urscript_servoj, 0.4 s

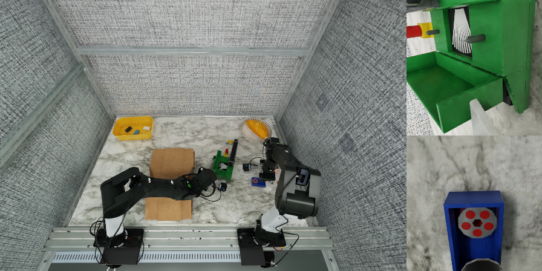R joints -13 92 58 -56 0 -92, 259 -361 61, -1 -1 -100, 99 -17 -1, 27. L joints -64 110 60 6 -32 63, 282 -83 75, 74 -33 -59, -54 24 -81, 0. Camera -125 -52 873, 63 -1 -78, 0 -100 0
servoj([-0.2200, 1.6114, 1.0059, -0.9715, -0.0013, -1.6137]) # right
rq_move(181) # right
servoj([-1.1212, 1.9266, 1.0503, 0.1134, -0.5562, 1.1055]) # left
rq_move(255) # left

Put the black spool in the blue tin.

servoj([-0.2446, 1.6047, 0.9581, -0.9163, -0.0044, -1.6257]) # right
rq_move(209) # right
